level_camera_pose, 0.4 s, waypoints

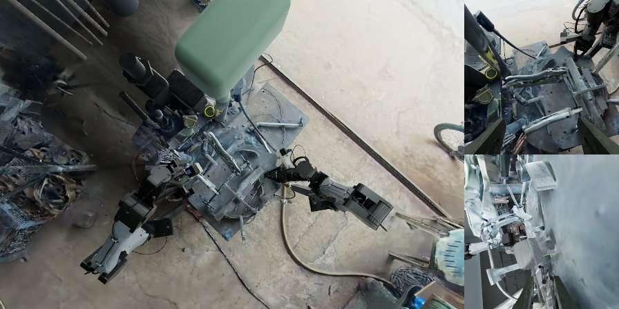R 146 1196 -29, -93 36 -3, 36 93 -2, 23. L -137 930 -14, 61 71 35, 51 0 -86, 78. Camera 2073, -1 100 5, 100 1 0
R537799243407536497536593498023 L466732246561571535551500414078

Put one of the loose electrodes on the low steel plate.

R535799243407536496536593498024 L466732246561571535551500414077
